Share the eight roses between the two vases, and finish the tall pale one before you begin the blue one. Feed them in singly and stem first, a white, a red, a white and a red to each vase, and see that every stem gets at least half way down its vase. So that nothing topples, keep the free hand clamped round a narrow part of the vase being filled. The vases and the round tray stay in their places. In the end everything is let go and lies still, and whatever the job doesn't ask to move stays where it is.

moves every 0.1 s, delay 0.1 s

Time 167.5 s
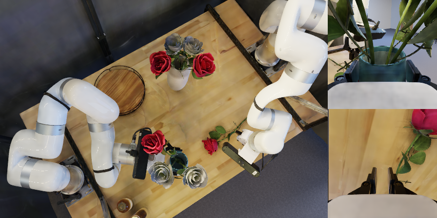C574 R587801306494596527576522438021e617677372 L519768275599503486514500599078e422720330

R502497525513506506500e501502496
R501496520511505505500e501502497
R501496514508503504500e501501497
R500498507504502503500e501501499
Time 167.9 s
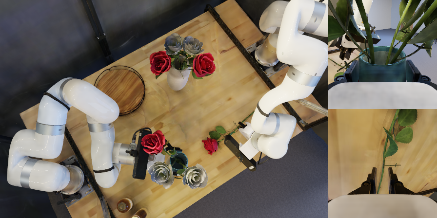C574 R587799315490590543568538437021e617678370 L519768275599503486514500599078e422720330

R501499502e501500500
hold
hold
hold
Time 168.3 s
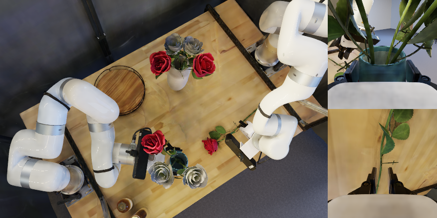C574 R587799316489589544567539437021e617678370 L519768275599503486514500599078e422720330

hold
R498505501500500500506
R497509503500500500506
R497510505500500500505
R497509504
R497508503
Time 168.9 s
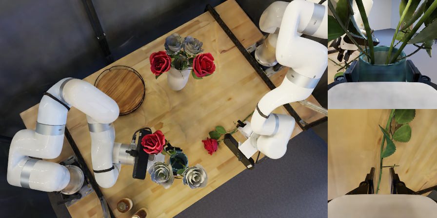C574 R586802317489589544567539437027e617679369 L519768275599503486514500599078e422720330

R498507503
R499506503
R498505502
R498505502
